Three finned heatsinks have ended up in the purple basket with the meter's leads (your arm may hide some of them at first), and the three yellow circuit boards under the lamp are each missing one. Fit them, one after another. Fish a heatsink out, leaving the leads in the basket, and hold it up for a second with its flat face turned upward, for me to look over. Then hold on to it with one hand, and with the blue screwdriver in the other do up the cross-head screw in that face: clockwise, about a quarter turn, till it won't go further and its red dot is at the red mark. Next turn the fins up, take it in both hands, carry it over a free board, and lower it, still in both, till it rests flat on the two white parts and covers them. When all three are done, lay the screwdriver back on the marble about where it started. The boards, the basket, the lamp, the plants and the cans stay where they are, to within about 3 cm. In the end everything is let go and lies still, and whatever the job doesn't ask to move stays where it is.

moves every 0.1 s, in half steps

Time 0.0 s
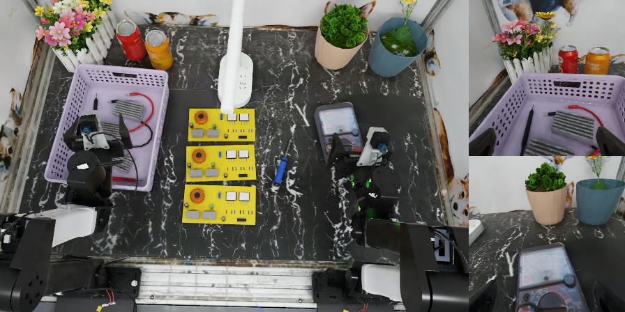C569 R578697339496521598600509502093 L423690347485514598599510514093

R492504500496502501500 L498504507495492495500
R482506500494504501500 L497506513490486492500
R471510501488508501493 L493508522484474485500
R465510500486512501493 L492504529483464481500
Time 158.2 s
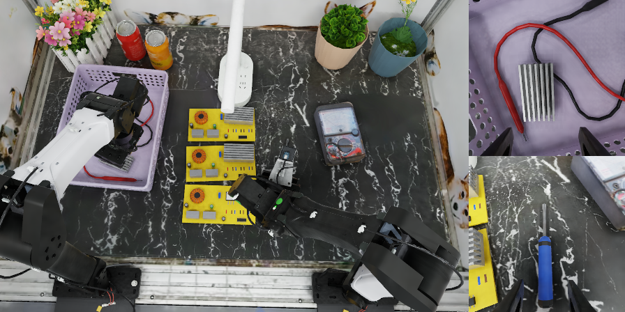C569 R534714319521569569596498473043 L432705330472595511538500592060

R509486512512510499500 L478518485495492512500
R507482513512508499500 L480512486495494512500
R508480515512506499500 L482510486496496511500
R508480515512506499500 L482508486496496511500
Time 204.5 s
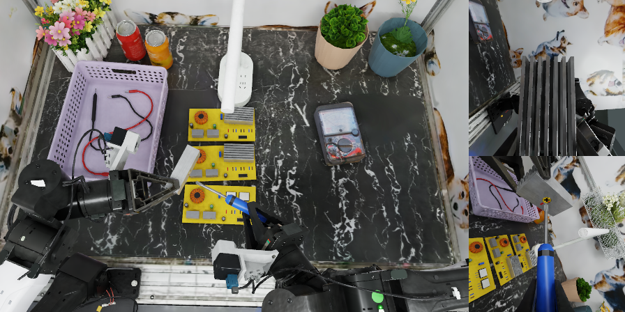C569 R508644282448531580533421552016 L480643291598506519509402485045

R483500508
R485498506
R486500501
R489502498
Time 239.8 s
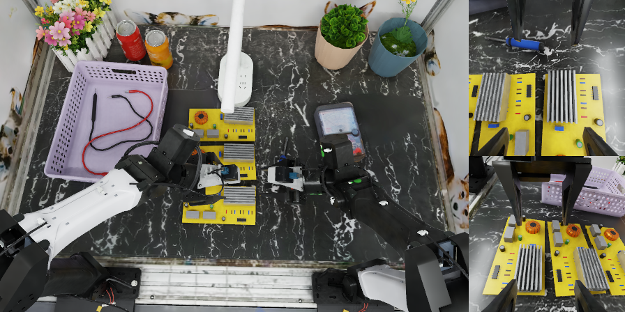C569 R520698308410543507501484599056 L497699308566575509502511401068

R517476484497494503500 L488458484
R512478489499494504500 L491466488497504497500
R512472497503496505500 L494462493499504496500
R513468503505498505500 L497452495502504493500
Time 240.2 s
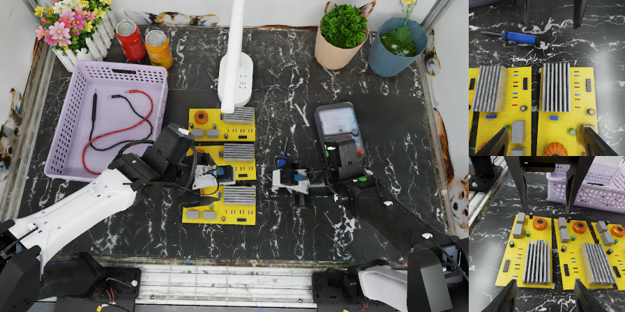C569 R522698306410544504499488599056 L495698307564577507501508400068

R509466504505498505500 L501452496504504491500
R505470503506498507500 L503458495504504491500
R500472502506498507500 L505464497502504491500
R499476504505498505500 L507466496502504491500
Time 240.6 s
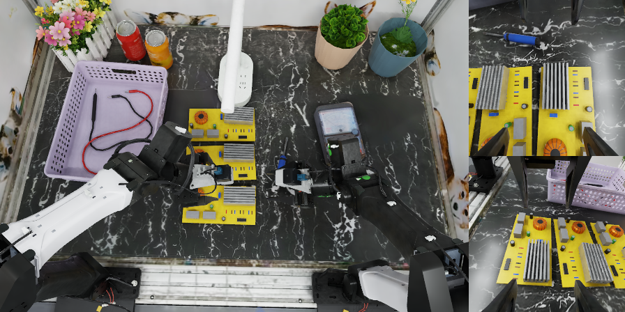C569 R523697306410543504498487599056 L494697307564576507501508400068

R499476504505498505500 L508466498504504491500
R499476504505498505500 L510466498504504491500
R499478506505500505500 L508470500504502493500
R499486504 L506480501503502495500
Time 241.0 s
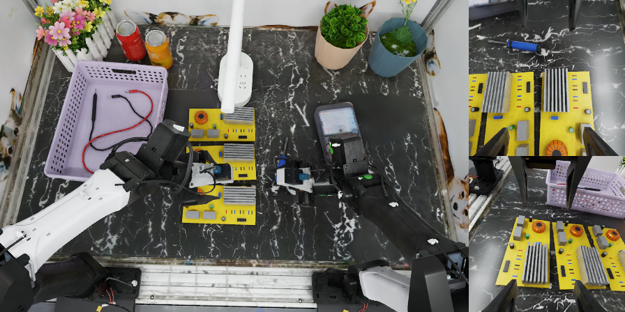C569 R523695306409542504498485599056 L495693307567574507500510400068

R500494502 L504492499
hold
hold
hold
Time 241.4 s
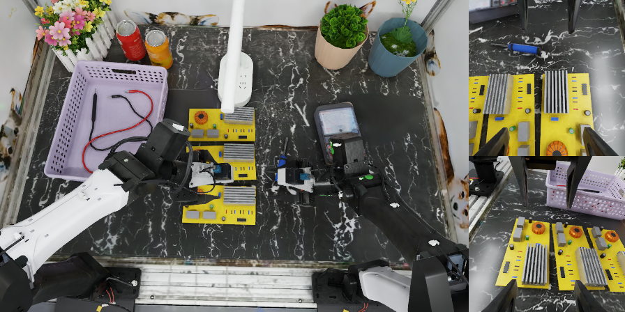C569 R523694306409541504498485599056 L495692307567574507500510400068

hold
hold
hold
hold
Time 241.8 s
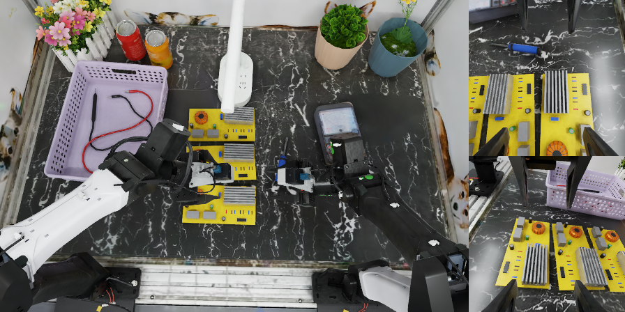C569 R523694306409541504498485599056 L495692307567574507500510400068

hold
hold
hold
hold
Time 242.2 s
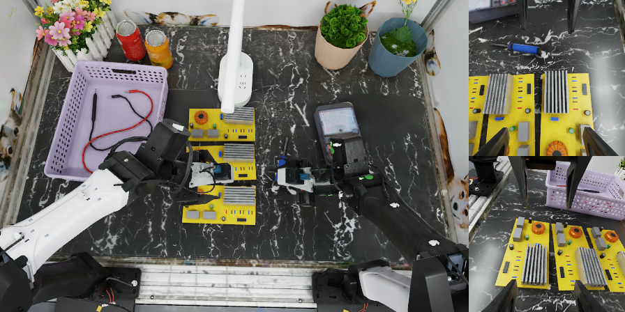C569 R523694306409541505498485599056 L495692307567574507500510400068

hold
hold
hold
hold
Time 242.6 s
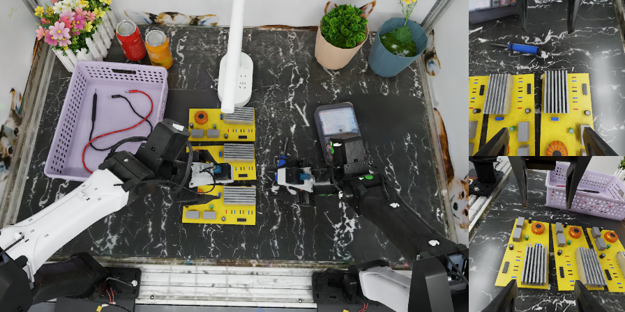C569 R523694306409541505498484599056 L495692307567574507500510400068

done
